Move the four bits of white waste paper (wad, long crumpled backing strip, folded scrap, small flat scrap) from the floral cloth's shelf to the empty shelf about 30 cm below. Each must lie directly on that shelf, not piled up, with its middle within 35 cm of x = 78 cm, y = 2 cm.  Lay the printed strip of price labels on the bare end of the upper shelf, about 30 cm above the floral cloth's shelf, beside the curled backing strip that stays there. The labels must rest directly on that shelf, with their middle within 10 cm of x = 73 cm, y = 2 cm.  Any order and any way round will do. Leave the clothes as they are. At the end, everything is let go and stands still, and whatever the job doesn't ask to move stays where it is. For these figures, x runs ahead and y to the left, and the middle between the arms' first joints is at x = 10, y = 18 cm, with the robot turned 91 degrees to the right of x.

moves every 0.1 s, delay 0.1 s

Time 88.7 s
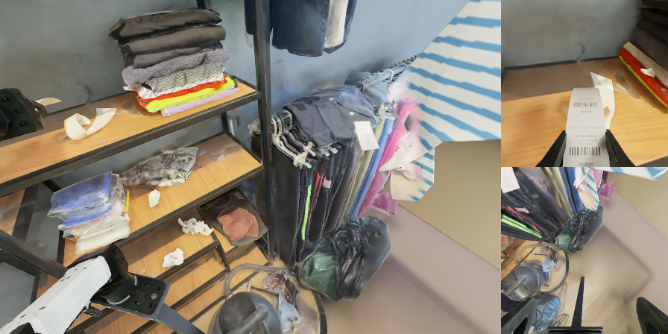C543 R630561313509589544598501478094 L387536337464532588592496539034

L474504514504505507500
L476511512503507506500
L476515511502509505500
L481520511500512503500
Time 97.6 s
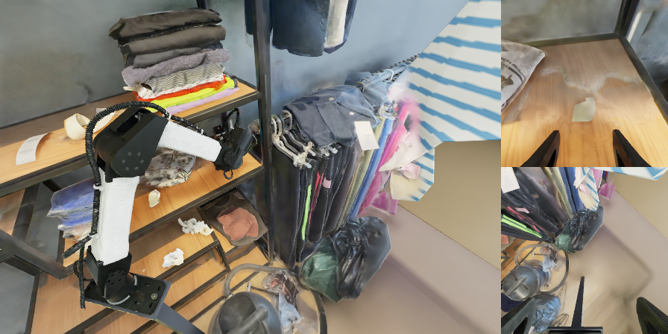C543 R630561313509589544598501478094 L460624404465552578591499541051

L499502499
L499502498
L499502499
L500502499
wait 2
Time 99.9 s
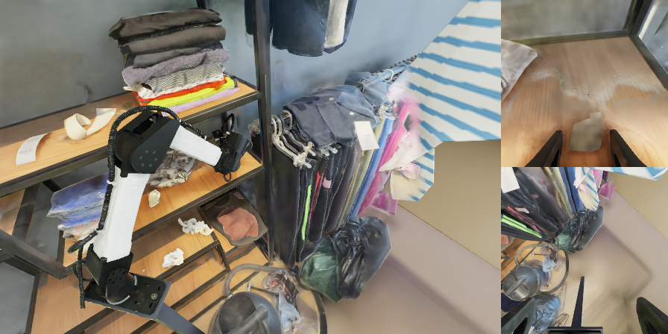C543 R630561313509589544598501478094 L456633412464550579591499542044

L503507500497502499495
L503507500497502499495
L503507499497502499495
L502507498497501500495
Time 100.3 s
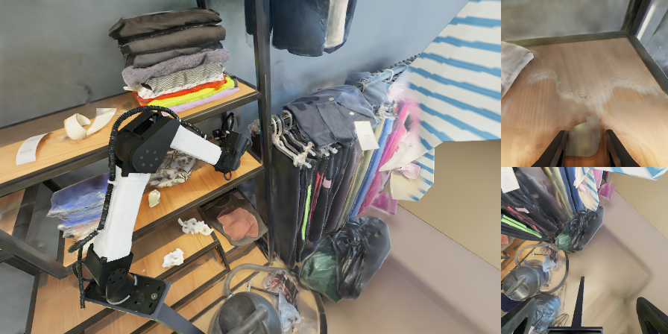C543 R630561313509589544598501478094 L456632413464550579591498542038

L502507497497501500495
L501507497497501500495
L500507496497501500495
L500507496498501501495
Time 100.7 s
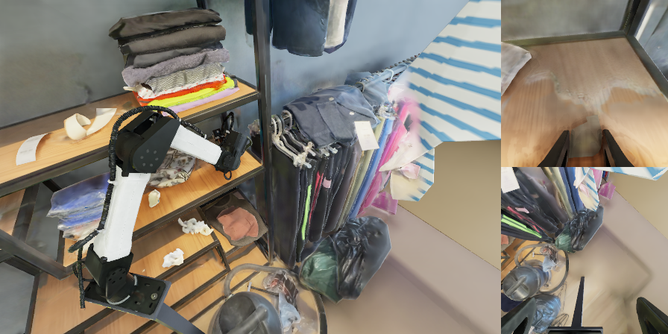C543 R630561313509589544598501478094 L457632413465551579591498542031

L500507496498501501495
L501506496498501501495
L501506495498501500495
L501507495498501500495
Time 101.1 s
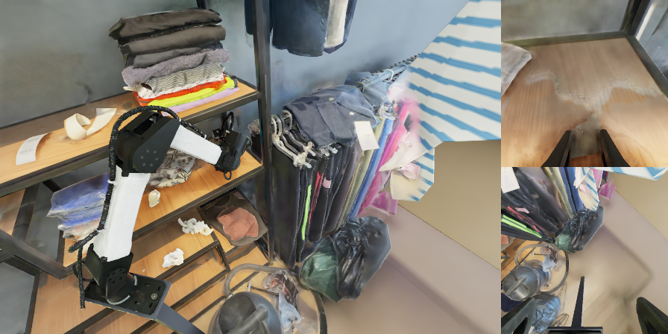C543 R630561313509589544598501478094 L457632413465551579591498542028

L501498494498501500508
L502490492
L505479483
L508468475
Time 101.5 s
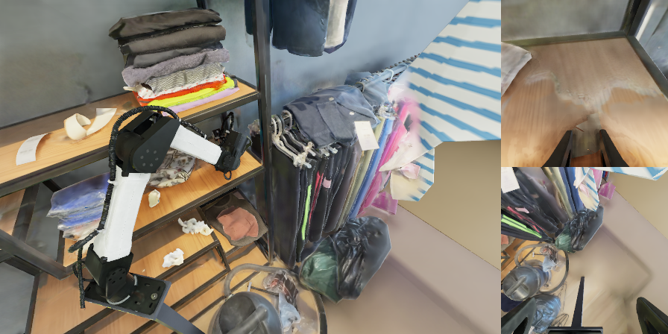C543 R630561313509589544598501478094 L457632413465551579591498542027

L508468476
L506471482
L500471492504498500500
L496471497505497500500
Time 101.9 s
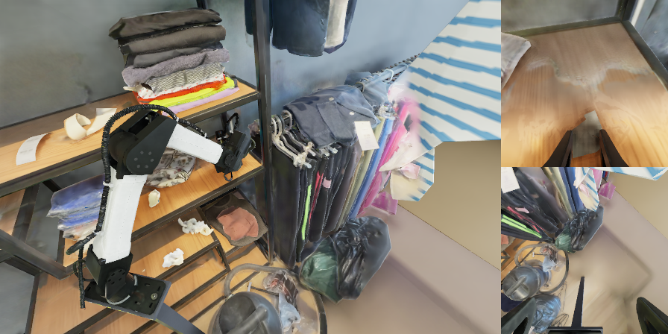C543 R630561313509589544598501478094 L460632407467556576592501539026

L496470498505497500500
L497470498506497499500
L498471499506497499500
L499475502507497499500
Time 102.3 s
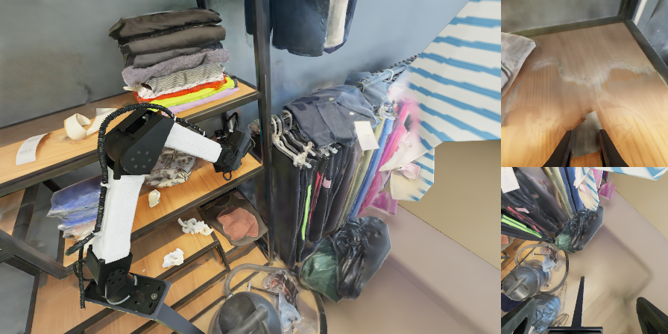C543 R630561313509589544598501478094 L459630406467557575592502539026

L499482502506498500500
L499492502504498501500
L499497502
L500498502
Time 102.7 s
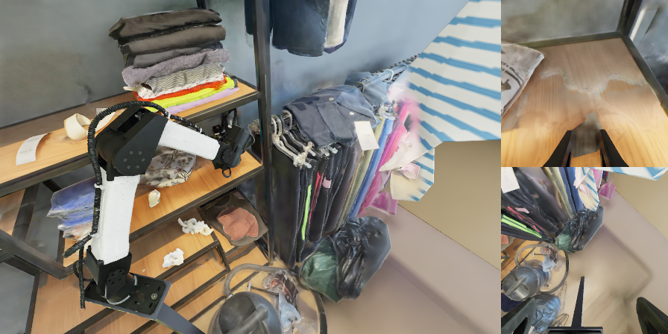C543 R630561313509589544598501478094 L459625407465554577591500541026

L501499502
L502500502
L502500502
L502500502
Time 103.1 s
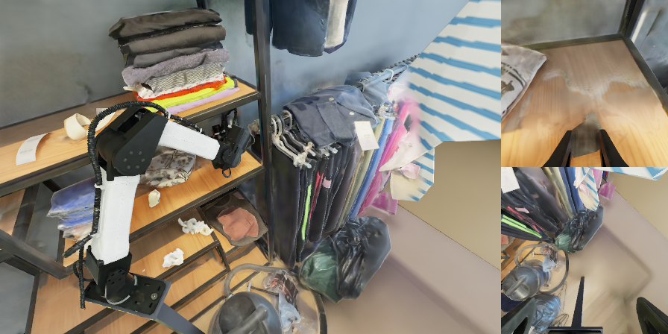C543 R630561313509589544598501478094 L458625407464553577591501541026

L502500501
hold
hold
hold
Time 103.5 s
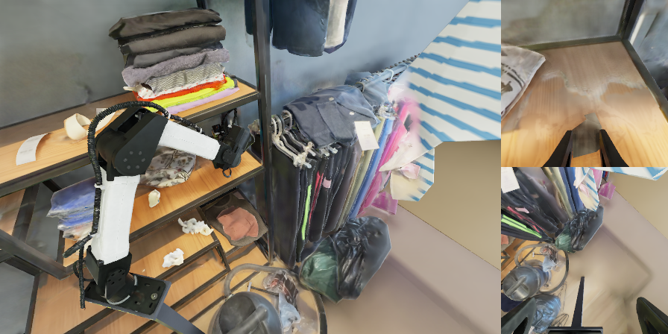C543 R630561313509589544598501478094 L459625407465552578591500541026

hold
hold
hold
hold
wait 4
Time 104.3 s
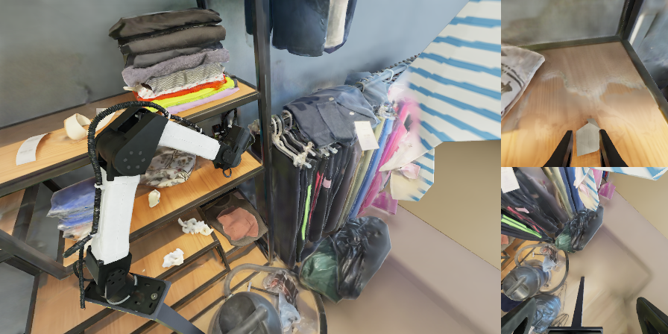C543 R630561313509589544598501478094 L459625407465552578591499541026

hold
hold
hold
hold
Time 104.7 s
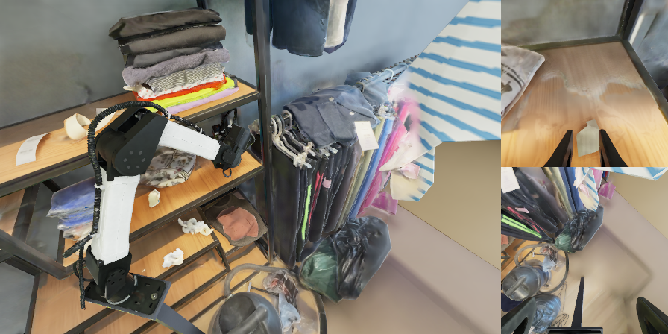C543 R630561313509589544598501478094 L459625407465552578591499541026

hold
hold
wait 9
L501502500499507499521
L502503500499513499521
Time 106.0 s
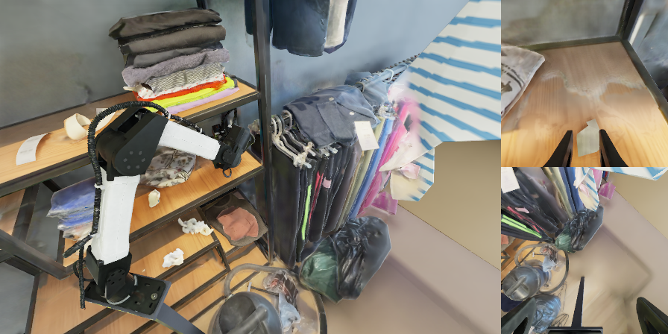C543 R630561313509589544598501478094 L459625407465552578591499541030

L502505499498519499511
L506498503499523498500
L508491509501524496500
L510490512502524496500
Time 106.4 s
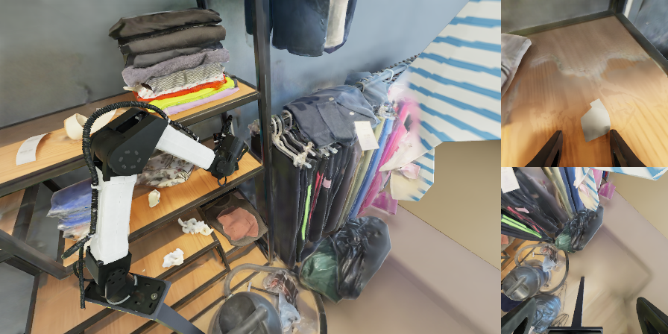C543 R630561313509589544598501478094 L458632403477557579596503527046

L511492510502521496500
L511496508501518497500
L509497505500513498500
L506499503499509499500
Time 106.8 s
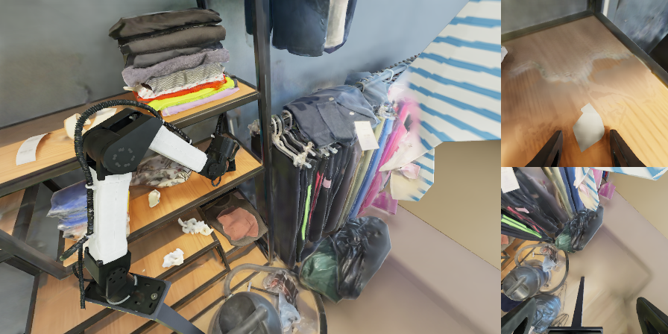C543 R630561313509589544598501478094 L460633406491558581599500511046

L504499502499506499500
L502498502499505499500
L501498501499504499500
L500498502499504499500
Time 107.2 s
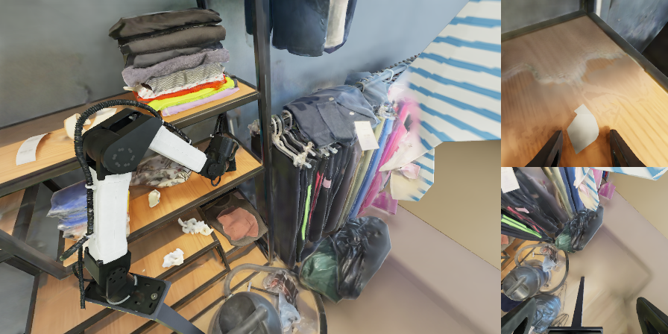C543 R630561313509589544598501478094 L461633406494558581600499508046

L500498501499504499500
L500498501499504499500
hold
hold
hold
